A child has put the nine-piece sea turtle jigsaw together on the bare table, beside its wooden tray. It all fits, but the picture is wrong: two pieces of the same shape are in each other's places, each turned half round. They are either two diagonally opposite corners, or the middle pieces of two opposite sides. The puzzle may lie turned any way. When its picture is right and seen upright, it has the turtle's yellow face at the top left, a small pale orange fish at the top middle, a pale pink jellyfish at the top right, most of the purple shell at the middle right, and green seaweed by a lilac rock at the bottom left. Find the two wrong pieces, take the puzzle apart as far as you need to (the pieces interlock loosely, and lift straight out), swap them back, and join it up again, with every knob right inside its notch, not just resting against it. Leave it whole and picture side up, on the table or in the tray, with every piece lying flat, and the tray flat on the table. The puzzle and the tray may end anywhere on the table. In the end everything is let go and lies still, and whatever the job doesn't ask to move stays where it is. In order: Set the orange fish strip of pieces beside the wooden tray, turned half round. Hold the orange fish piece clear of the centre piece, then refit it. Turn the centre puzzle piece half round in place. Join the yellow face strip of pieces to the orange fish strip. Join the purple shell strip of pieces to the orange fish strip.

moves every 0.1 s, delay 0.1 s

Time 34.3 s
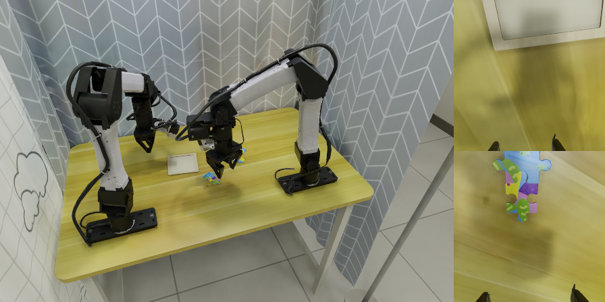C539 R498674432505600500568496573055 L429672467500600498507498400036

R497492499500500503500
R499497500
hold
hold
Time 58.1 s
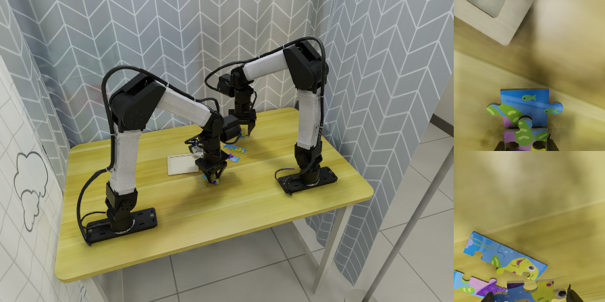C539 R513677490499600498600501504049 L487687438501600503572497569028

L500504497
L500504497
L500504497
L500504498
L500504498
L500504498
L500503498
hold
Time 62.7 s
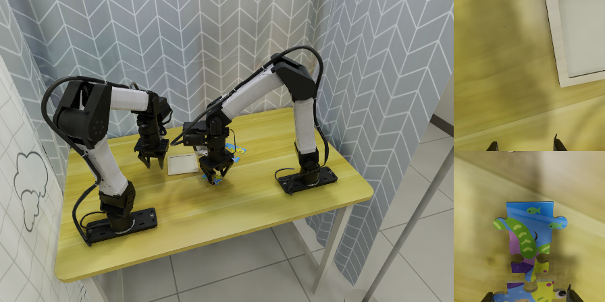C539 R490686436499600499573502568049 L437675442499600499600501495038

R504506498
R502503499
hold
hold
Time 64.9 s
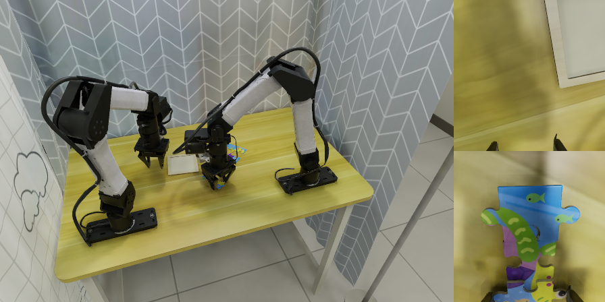C539 R492690434501600500573500569049 L437675442499600499600501495038

R502501499
R501501499
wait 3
R499500501
R497499502
R497499503
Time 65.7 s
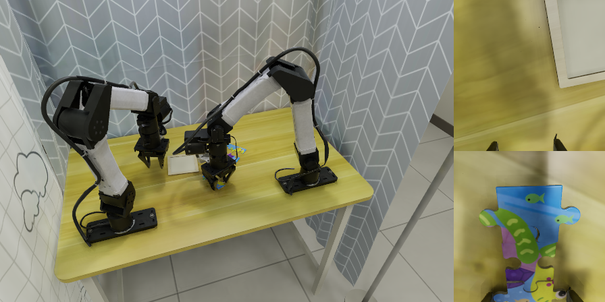C539 R492691434501600500573499568049 L437675442499600499600501495038

R496499504
R496499504
R496499503
R496499503
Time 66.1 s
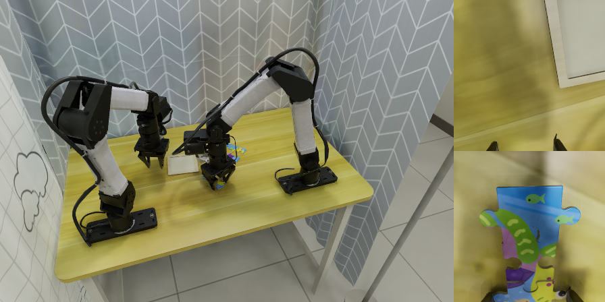C539 R492691434502600500573499568049 L437675442499600499600501495038

R496499503
R497499503
R498499503
R499499502
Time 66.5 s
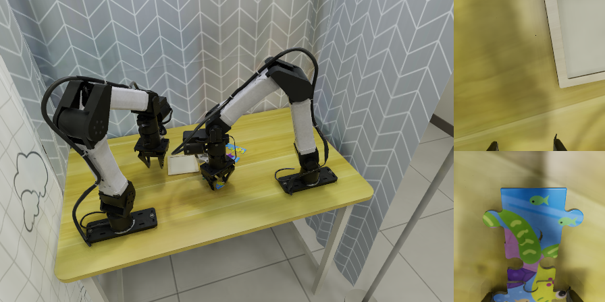C539 R492691434502600500573499569049 L437675442499600499600501495038

R499499502
hold
hold
hold
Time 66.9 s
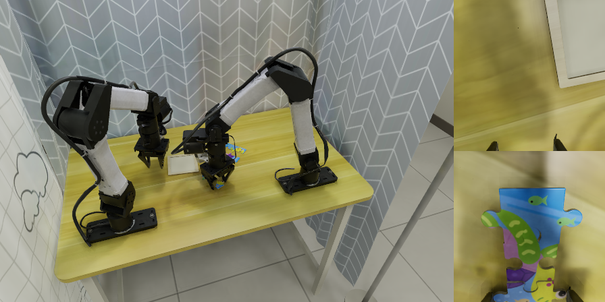C539 R492691435502600499573499569049 L437675442499600499600501495038

hold
hold
R499499500500500501514
R500499499500500501509
R499495498500500502500
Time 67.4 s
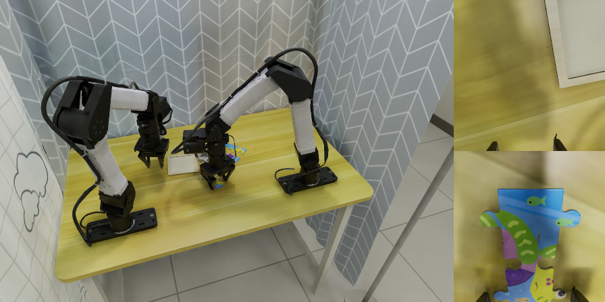C539 R492691435502600499573499569055 L437675442499600499600501495038

R497492498
R496488498500500504500
R493484498499500506500
R492480498499500507500
R490476497499499508500
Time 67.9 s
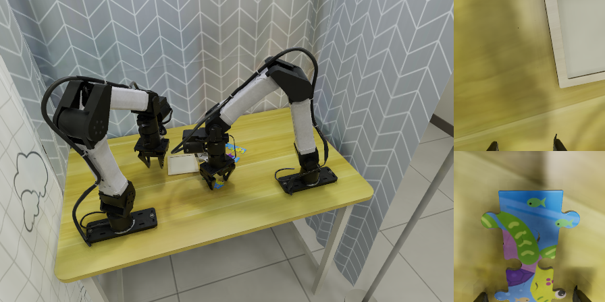C539 R491690435501600500573499569058 L437675442499600499600501495038

R493471506500491506534
R498469514500482505534
R502474529501466504516
R504480539501452504500
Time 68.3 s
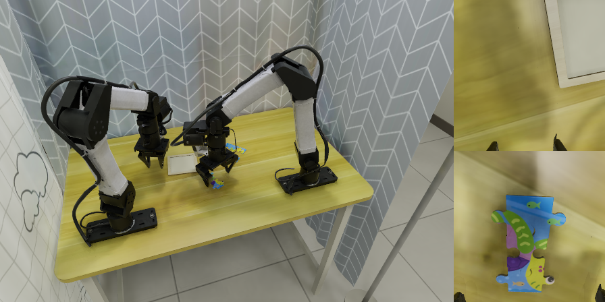C539 R491685438500600500567501575091 L437675442499600499600501495038

R507486546502440503500
R511489548503432502500
R514491548503427501500
R515493548503424500500
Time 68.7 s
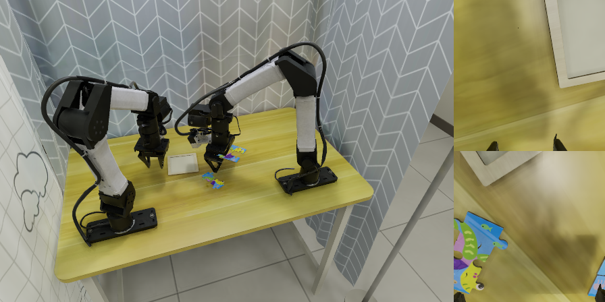C539 R493682455499600500523500597091 L437675442499600499600501495038

R515494547503423499500
R514494547503423499500
R511495543503428499500
R509497540502433499500
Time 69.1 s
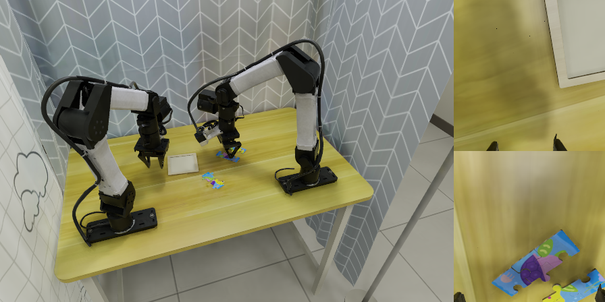C539 R500681473500600502456498590091 L437675442499600499600501495038

R510506531501445498500
R512512525500456498500
R511515515499469499500
R509516508499480500500
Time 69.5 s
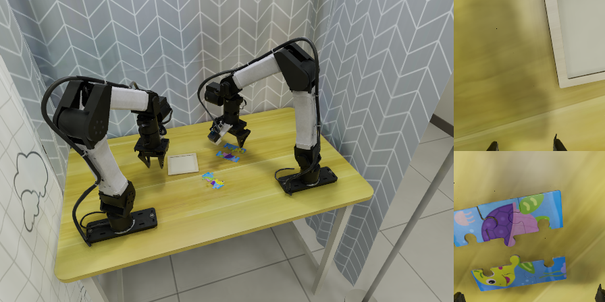C539 R504683485500600504419498559091 L437675442499600499600501495038

R509515499497488499500
R509513494497493498500
R507511494497496499500
R506510494497497499500
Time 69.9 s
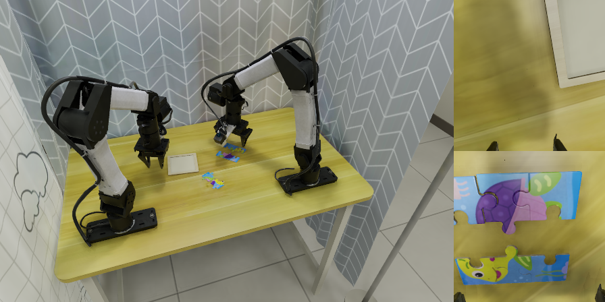C539 R506685488500600505413498548091 L437675442499600499600501495038

R505509494497498499500
R504508493
R504507493
R504506493
